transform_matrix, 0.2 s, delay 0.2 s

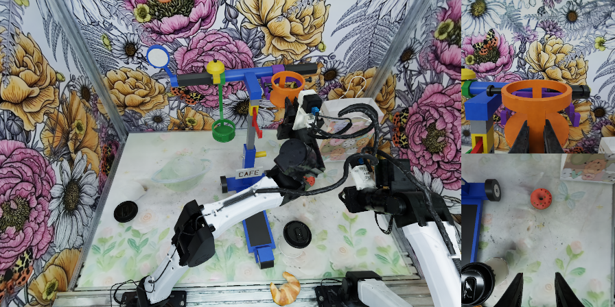R 234 -292 237, 57 9 -82, 15 -99 0, 34. L 374 -99 482, 95 12 29, 12 -99 4, 16. Camera -109 72 860, 64 -2 -77, -3 -100 0
right matrix: 0.811 0.149 0.566 0.234 0.120 -0.989 0.088 -0.292 0.572 -0.003 -0.820 0.237; gripper: 0.034
left matrix: -0.293 0.118 0.949 0.374 0.004 -0.992 0.124 -0.099 0.956 0.041 0.290 0.482; gripper: 0.016

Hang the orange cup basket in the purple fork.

left matrix: -0.269 0.134 0.954 0.389 -0.024 -0.991 0.132 -0.104 0.963 0.012 0.270 0.464; gripper: 0.000
